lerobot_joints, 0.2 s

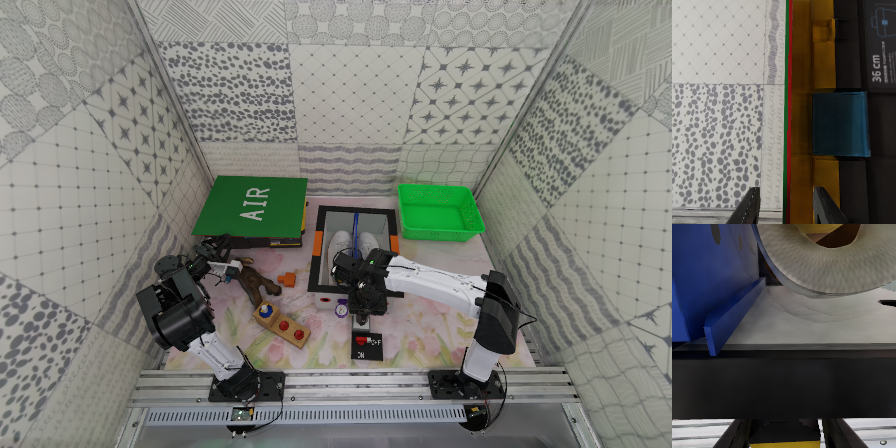R joints 60 103 86 -73 1 63, 170 -21 119, 0 0 -100, -7 -100 0, 46. L joints 39 99 34 66 72 90, 371 403 183, 85 -53 1, 1 0 -100, 35. Camera -132 80 886, 63 -2 -77, -1 -100 2
{"right_j1.pos": 59.8, "right_j2.pos": 102.8, "right_j3.pos": 85.8, "right_j4.pos": -72.8, "right_j5.pos": 0.6, "right_j6.pos": 63.0, "right_grip.pos": 51, "left_j1.pos": 39.4, "left_j2.pos": 99.3, "left_j3.pos": 34.4, "left_j4.pos": 66.0, "left_j5.pos": 71.6, "left_j6.pos": 90.0, "left_grip.pos": 38}

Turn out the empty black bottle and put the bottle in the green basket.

{"right_j1.pos": 60.0, "right_j2.pos": 102.9, "right_j3.pos": 85.2, "right_j4.pos": -71.9, "right_j5.pos": 0.6, "right_j6.pos": 62.7, "right_grip.pos": 51, "left_j1.pos": 39.4, "left_j2.pos": 99.3, "left_j3.pos": 34.4, "left_j4.pos": 66.0, "left_j5.pos": 71.6, "left_j6.pos": 90.0, "left_grip.pos": 39}
